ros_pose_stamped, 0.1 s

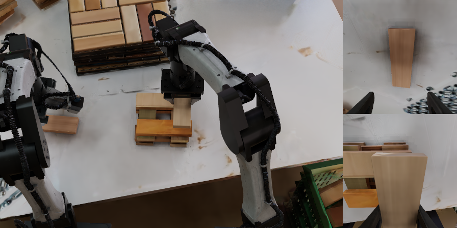R 334 -40 119, 0 -1 -100, -1 -100 1, 43. L 307 316 96, 14 4 -99, -99 7 -13, 69. Camera -297 -30 1112, 51 1 -86, 3 -100 0
right_pose: {position: {x: 0.3338, y: -0.0400, z: 0.1190}, orientation: {x: 1.000, y: -0.003, z: 0.000, w: 0.007}}
right_gripper: {position: 0.0429}
left_pose: {position: {x: 0.3069, y: 0.3156, z: 0.0959}, orientation: {x: -0.682, y: 0.728, z: -0.034, w: 0.062}}
left_gripper: {position: 0.0692}

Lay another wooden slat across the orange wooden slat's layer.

right_pose: {position: {x: 0.3349, y: -0.0390, z: 0.1194}, orientation: {x: 1.000, y: -0.001, z: 0.003, w: 0.004}}
right_gripper: {position: 0.0000}
left_pose: {position: {x: 0.3082, y: 0.3154, z: 0.0934}, orientation: {x: -0.682, y: 0.728, z: -0.032, w: 0.061}}
left_gripper: {position: 0.0704}
